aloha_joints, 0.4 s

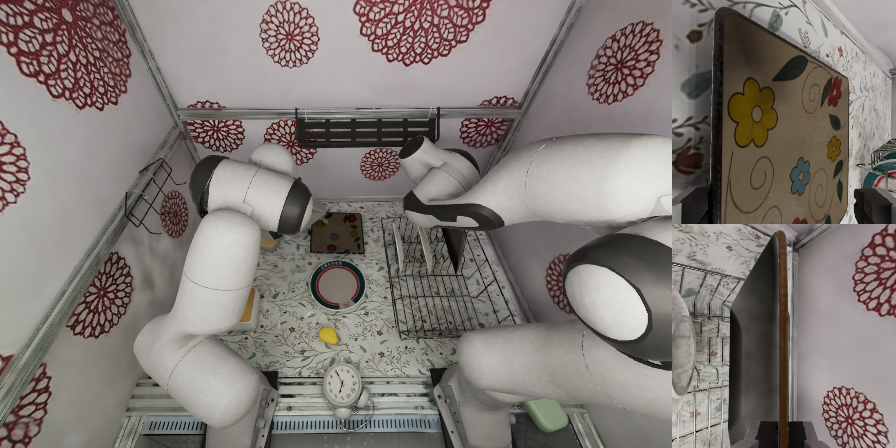R joints 0 -16 15 -144 -36 114 79, 405 -302 296, -1 -61 -79, -1 -79 61, 3. L joints -32 40 25 -114 -83 120 98, 559 118 55, -1 -72 -70, 0 -70 72, 76. Camera -136 47 897, 64 0 -76, -2 -100 -1
[-0.560, 0.701, 0.438, -1.989, -1.456, 2.086, 1.710, 0.98, -0.002, -0.278, 0.257, -2.521, -0.626, 1.985, 1.376, 0.04]

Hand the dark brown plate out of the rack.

[-0.570, 0.701, 0.442, -1.988, -1.440, 2.108, 1.699, 0.98, 0.032, -0.370, 0.275, -2.475, -0.554, 1.853, 1.310, 0.00]
